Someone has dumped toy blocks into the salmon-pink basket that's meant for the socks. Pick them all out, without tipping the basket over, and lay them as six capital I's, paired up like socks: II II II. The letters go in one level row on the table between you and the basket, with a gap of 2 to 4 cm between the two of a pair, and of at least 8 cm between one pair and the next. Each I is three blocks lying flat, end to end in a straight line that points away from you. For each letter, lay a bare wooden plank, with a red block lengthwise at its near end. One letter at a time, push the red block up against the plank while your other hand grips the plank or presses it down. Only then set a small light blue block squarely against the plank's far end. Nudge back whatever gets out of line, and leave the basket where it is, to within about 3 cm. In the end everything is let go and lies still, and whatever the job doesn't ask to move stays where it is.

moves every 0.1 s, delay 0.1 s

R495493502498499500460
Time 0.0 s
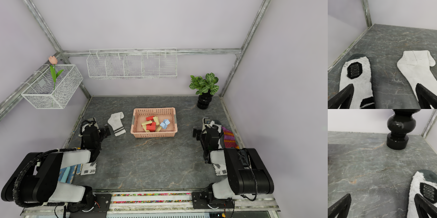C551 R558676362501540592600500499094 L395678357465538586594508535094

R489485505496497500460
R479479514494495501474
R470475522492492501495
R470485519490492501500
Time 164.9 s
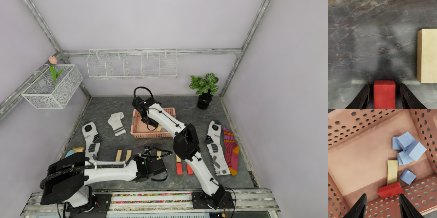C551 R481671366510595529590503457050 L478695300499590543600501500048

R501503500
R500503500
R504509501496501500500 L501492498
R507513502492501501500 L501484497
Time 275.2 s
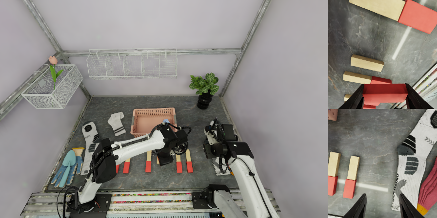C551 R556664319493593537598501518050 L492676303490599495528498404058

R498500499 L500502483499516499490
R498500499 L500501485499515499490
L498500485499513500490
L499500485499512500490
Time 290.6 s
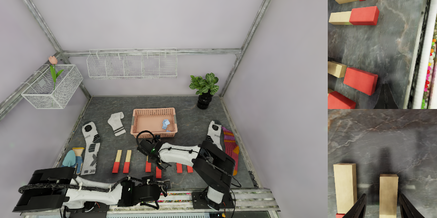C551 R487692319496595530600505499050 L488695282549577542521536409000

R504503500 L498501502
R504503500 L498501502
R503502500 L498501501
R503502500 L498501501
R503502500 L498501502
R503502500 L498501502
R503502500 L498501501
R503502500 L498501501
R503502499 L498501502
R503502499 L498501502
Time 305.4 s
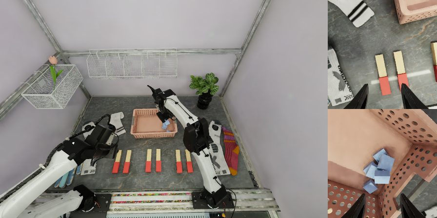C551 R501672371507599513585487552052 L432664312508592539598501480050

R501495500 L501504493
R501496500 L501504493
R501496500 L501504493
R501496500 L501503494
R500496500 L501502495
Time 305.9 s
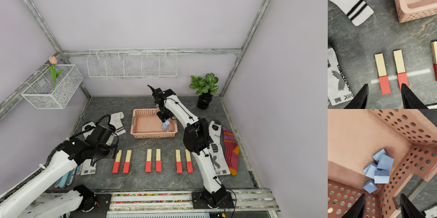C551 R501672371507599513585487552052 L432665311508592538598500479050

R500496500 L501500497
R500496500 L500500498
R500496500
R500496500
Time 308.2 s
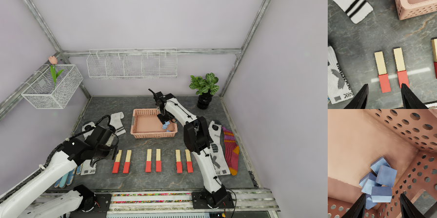C551 R501681374505599515586489550052 L432665310508593537598500479050

R500510499
R500510499
R500510499
R500510499
R500510499
R500509499
R500508499
R500507499
R500507499
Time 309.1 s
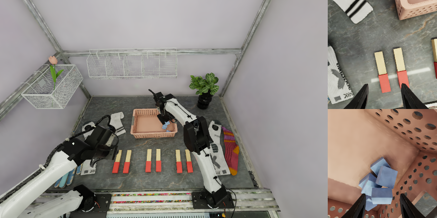C551 R501682374505599515586489551052 L432665310508593537598500479050

R500507499
R500506499
R500505499
R500506499
R500506499
R500505499
R500505499
R500506499
R500506499499500500460
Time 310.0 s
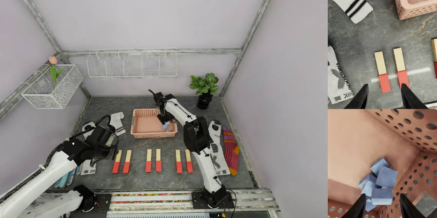C551 R501682374505599515586489551052 L432665310508593537598500479050

R500506499499500500460
R501505499499500499467
R501505499499500499474
R501505499499500499474
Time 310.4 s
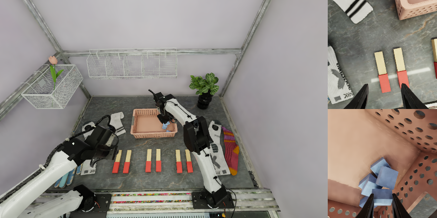C551 R501682374505599514586489551028 L432665310508593537598500479050

R500505499499500500474
R499493500
R499482500500500500490
R499468499501501501490
R499461498502501501490
R505452486500504502490
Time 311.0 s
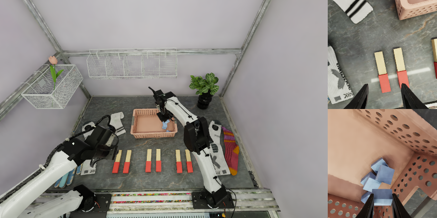C551 R500676375503599516586489550028 L432665310508593537598500479050

R509443477499507504490
R517444463495513506490
R522441454494518509490
R525459450491521508490
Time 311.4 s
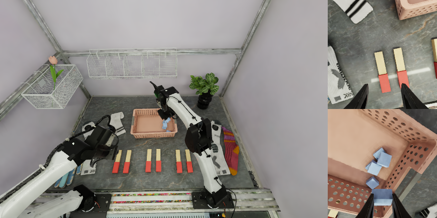C551 R502665370501599513589493545028 L432665310508593537598500479050

R525481449487522506490
R515497463488517504490
R511511468487515502490
R510516468487515501490
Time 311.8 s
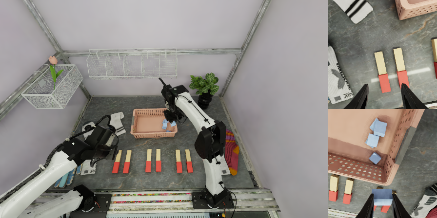C551 R509659357498600503596501528028 L432665310508593537598500479050

R510511472489513501490
R510509474491514501490
R509510474491514501490
R509510474492512500490
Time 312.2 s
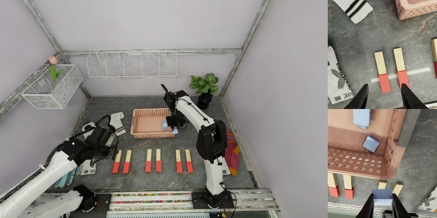C551 R513666350499599489598503518028 L432665310508593537598500479050

R508513476492511500490
R506512479494510500490
R506511480495509500490
R504504487498507501490
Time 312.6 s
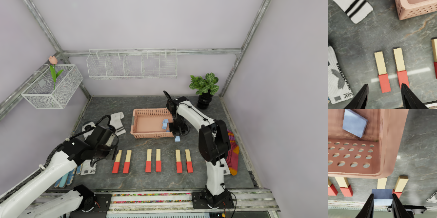C551 R516674341500597477600502507028 L432665310508593537598500479050

R502502492500505501490
R501502495501504501490
R501504495501503501490
R501503495501503501490
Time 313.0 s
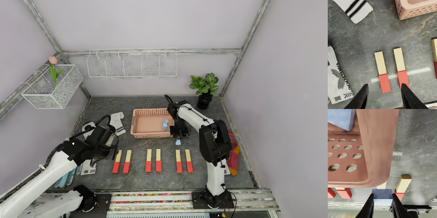C551 R518679337499596473600501502028 L432665310508593537598500479050

R501502496501503501490
R501499497501503501490
R502500497
R502502497498502499490
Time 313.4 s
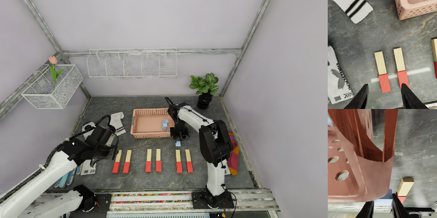C551 R518681337498596474600502501028 L432665310508593537598500479050

R502504496497502499490
R502504496497501498490
R502503496497501498490
R502503496497502498490
R502504496497502498490
R502504496497501498490
R502503496497501498490
R502503496497501498490
R502503496497501498490
R502504496497501498490
R503504496497501498490
R502503496497501498490
R502503496497501498490
R502503496497501498490
R512507499497501498490 L507494509501499500500
R522511502497501498490 L513488517501498499500
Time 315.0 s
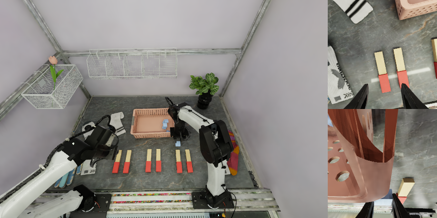C551 R518681337498597474600502501028 L432665310508593537598500479050

R531515504497501498490 L521481528501497499500
R536518504497501498490 L525476536502495499500
R534518501497499497490 L524477534503495499500
R523513503500497498490 L523482533502494499500
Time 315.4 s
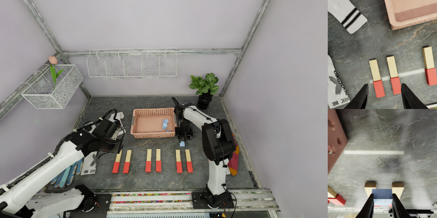C551 R525684338496596472600503496028 L438662316509593536598499478050

R516511503501495499490 L523484532502493499500
R514511502501496499490 L525485535502493500500
R510512499501496499490 L528487535502493500500
R508513497501497499490 L528490535502493500500
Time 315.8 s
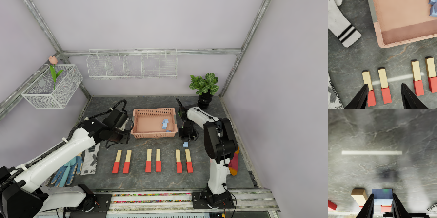C551 R531688339497596471600502496028 L448657327509592538598498481050

R505513495501497499490 L528492534502493500500
R502508498501497500490 L529495534502493500500
R502503501502497500490 L530498533502493500500
R501500502502498500490 L530500532502493500500
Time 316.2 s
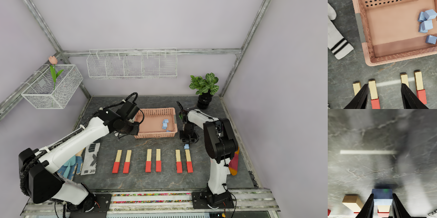C551 R532692337497596471600502497028 L459655337509592539599497484050

L530504531501493500500
R502499500 L531506531501493500500
R502499499 L531507530501493500500
R502498499 L531511528502493500500
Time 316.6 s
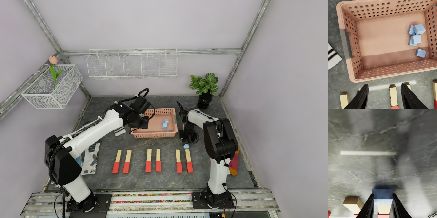C551 R532693338497596472600502497028 L469656346509591540599496487050

R502498499 L531514526502493500500
R502498499 L531516526502493500500
R502498499 L532519526502493500500
R502498499 L532521524502493500500
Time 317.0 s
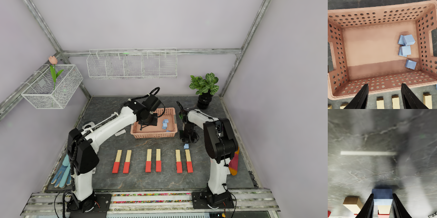C551 R532693338497596472600502497028 L482660354509591541599494491050

R502498499 L530522521501493500500
R502499499 L526522518501494501500
R502498499 L521521515501494501500
R501498499 L516520512501494501500
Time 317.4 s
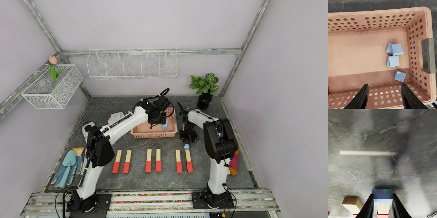C551 R532693338498596472600502498028 L494667360509590542600493494050

R501498500 L512517510501494501500
R501498500 L507512508501495501500
R501498500 L505511508501496502500
R501498500 L504511507501496502500
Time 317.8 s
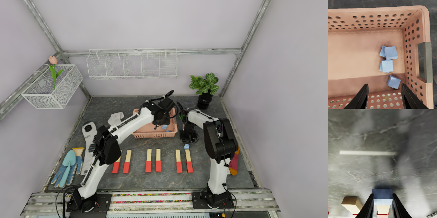C551 R532693338498596472600502498028 L498670362509590543600492496050

R501498500 L504512508502496502500
R501498500 L504514506501496502500
L505514506501496502500
L506513507501497501500
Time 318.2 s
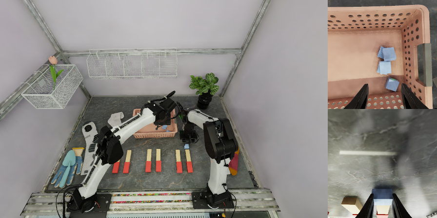C551 R532693338498596472600502498028 L500672362509590543600492497050

L505512507501497502500
L502510506501497502500
L500508506501497502500
L498507504501497502500
